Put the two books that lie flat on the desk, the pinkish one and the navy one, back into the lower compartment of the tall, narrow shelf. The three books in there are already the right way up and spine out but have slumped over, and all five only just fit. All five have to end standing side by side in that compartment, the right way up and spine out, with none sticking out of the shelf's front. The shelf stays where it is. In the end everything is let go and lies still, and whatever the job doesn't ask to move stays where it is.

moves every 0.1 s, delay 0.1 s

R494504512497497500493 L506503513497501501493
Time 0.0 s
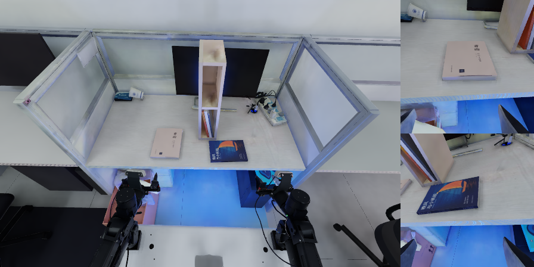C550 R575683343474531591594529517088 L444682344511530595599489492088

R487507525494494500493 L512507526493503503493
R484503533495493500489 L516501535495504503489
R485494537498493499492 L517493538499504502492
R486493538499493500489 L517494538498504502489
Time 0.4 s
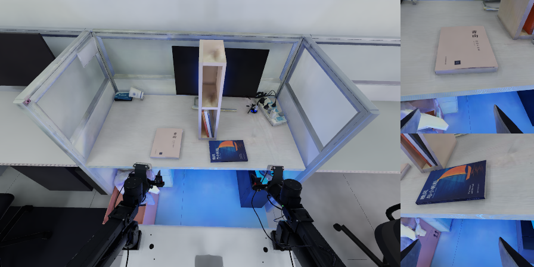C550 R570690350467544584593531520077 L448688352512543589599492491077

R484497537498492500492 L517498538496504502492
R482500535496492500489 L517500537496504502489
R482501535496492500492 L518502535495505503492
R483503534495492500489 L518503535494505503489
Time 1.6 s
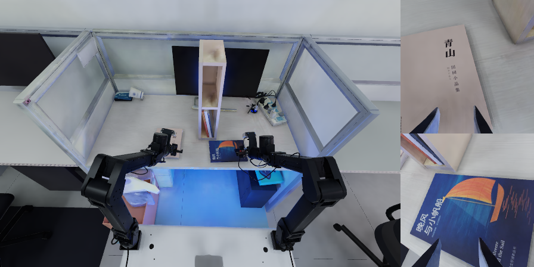C550 R553697389447564556585538536037 L465695392517568571598498478036

R482508527491491501492 L517510530490506503492
R483509527491491500489 L517510530490506504489
R482509527491491500492 L517510529490505504492
R482508526490491500489 L517511528490505504489
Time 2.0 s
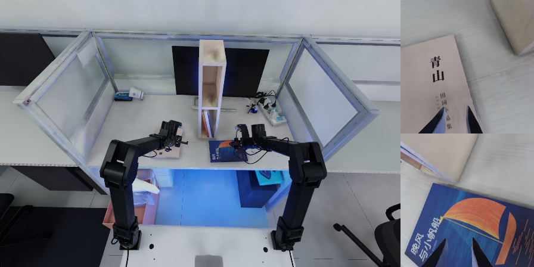C550 R546701401442569544581542540023 L471699405517577562596500473023

R482508526490490501492 L517511528490505503492
R484507523491491501490 L515510525490505503491
R487507518492492501494 L513508520491504503494
R488504513493494500500 L510506515493504503500
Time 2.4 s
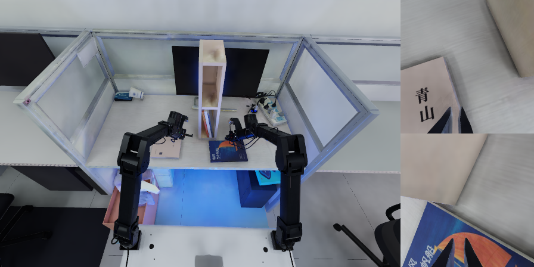C550 R540705413439573531577546543010 L477702417517583552595500469009

R492501505495496501500 L507504507495503502500
R493500504496496501492 L506503506496503501493
R494499506496496501492 L506502507496502501493
R494500507497496501500 L507502507497502501500
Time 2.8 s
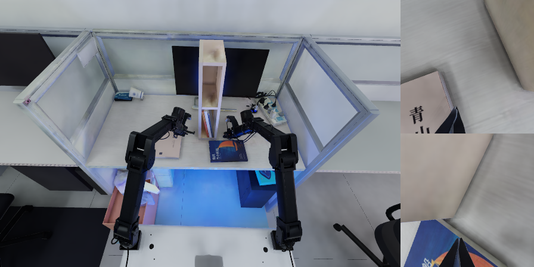C550 R538707417438575524576548544001 L479704422516587547594501467000

R494500503497497501500 L505502505497502501500
R494499502497497502500 L505501505497502500500
R494498503497497502500 L504501505497502500500
R495498503497497502500 L504501504497502500500
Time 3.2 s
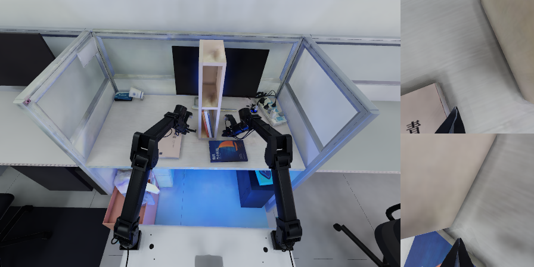C550 R536708420438576520574550545000 L481705425516588544594501465000

R495498503497498501500 L504502504497502501500
R496498500498498501500 L502500502
R497497498 L501500499
R498496497 L501499498
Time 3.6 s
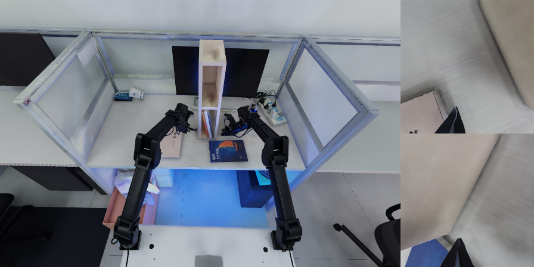C550 R535709422437576517574550545000 L482706427515589542593501464000

R498495498 L501498499
R498496498 L502498499
R498496498 L501498499
R498496499 L502498499
R499496499 L501498499
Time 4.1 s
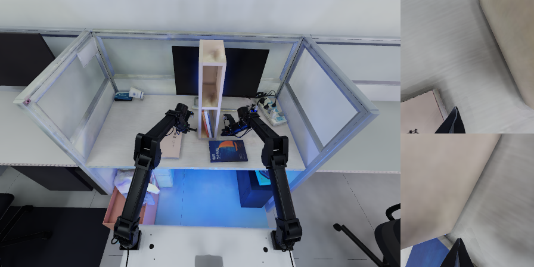C550 R535708421437576516573551545000 L482706427516590541593501464000

R499497500
R500498500
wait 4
R500509498499500497500 L502512499
R500520496498500495500 L503526498499500500500
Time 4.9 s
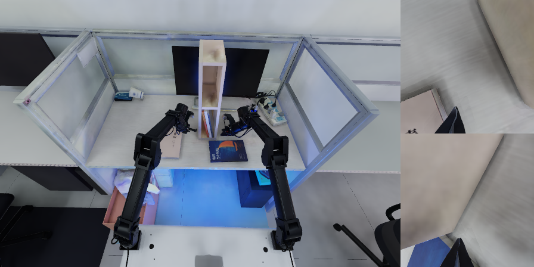C550 R535708421436576516573552545000 L482707426516590541593500464000

R499521490498501494500 L489524502497495501500
R499519487498501494500 L475515506495489502500
R502510486499501494500 L464508507495485502500
R503502487501502495500 L459506507496483502500
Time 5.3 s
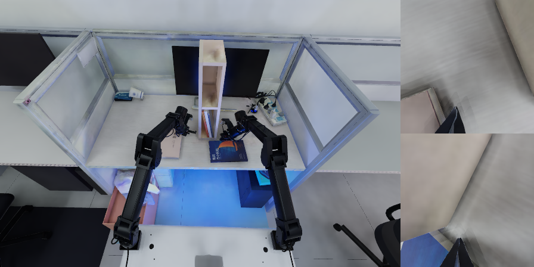C550 R534714416440579513575549544000 L479712427514591539595499469000

R505504482499502494500 L458508503496483502500
R507506480498502494500 L454510501496482503500
R509508478497502493500 L450510498495481504500
R510509476497502493500 L446510496494480505500
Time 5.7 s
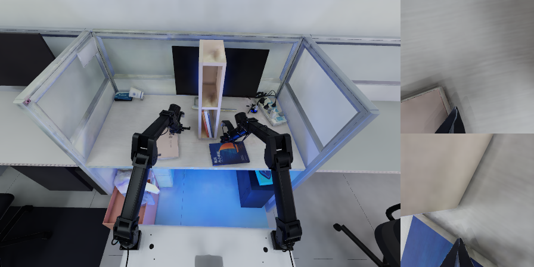C550 R535712410444581515577545545000 L469711429510592539599495485000

R511509475496502492500 L445510492492480506500
R512510474496502492500 L447509489491481505500
R512510476496502492500 L450508486491481505500
R512511477496502492500 L452509485492481504500
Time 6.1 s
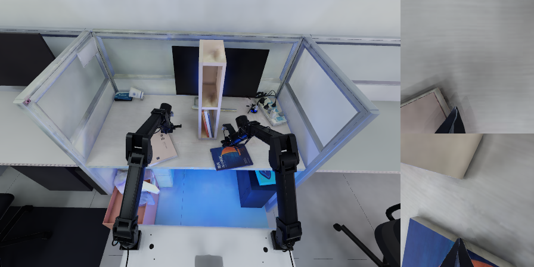C550 R537712403448584514579542544000 L454712428502594534600496506000

R512512479496502493500 L453509481491482503500
R512511480496502493500 L452509479489482503500
R510510486496502494500 L453508476488482502500
R508509491496502495500 L456509474488482502500
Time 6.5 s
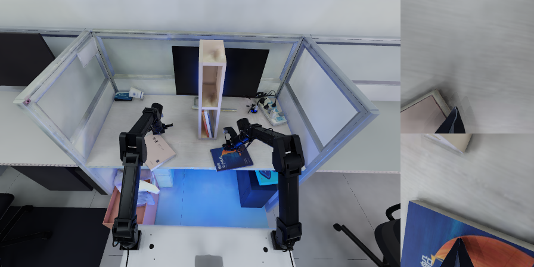C550 R539712397451586514581539543000 L441712424497596527597496525000

R506494494498502495500 L462509474491483502500
R504480494499503495500 L466508474493485502500
R501473497501503497500 L471506478495487503500
R494477502508506498500 L471506478496487503500
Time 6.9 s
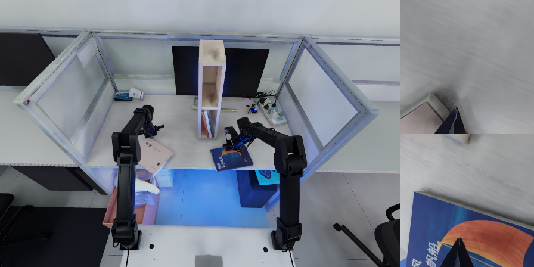C550 R540707395454588513583537542000 L430712417495598519591497542000

R490485503513509497500 L468505474497485503500
R485488505517511497500 L465506470497483503500
R484486509520512497500 L466506469497483503500
R486485511521514497500 L474506474497486503500
